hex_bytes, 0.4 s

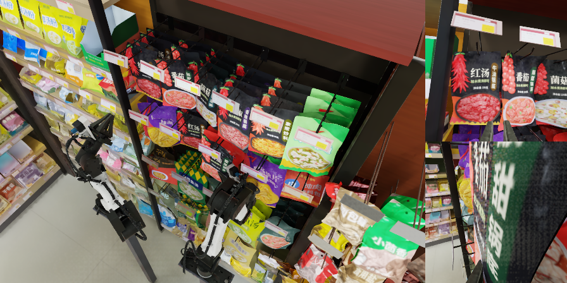R 40 1108 735, -58 -1 81, 81 0 58, 22. L -373 807 774, 52 -51 69, 77 -8 -63, 10. Camera 2273, 0 77 63, 100 0 0

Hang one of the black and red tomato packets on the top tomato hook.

7FE8017FF81380580CFFF800800800800800800E4D
